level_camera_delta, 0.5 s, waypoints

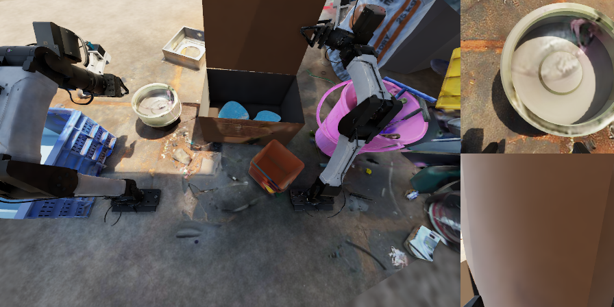R 320 324 681, -80 4 60, 59 17 79, 87. L -391 431 428, 5 84 55, 100 -3 -4, 49. Camera 710, 4 92 39, 100 -5 0

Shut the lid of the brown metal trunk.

R496502509500503501501 L494514490497497508501
